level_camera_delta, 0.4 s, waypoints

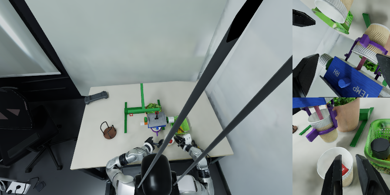R 198 905 359, -56 32 76, 83 22 52, 18. L 63 879 339, 60 41 69, -78 49 38, 82. Camera 1023, -1 78 62, 100 1 0

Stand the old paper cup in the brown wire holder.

R504502505500501501501 L558531499507521553501
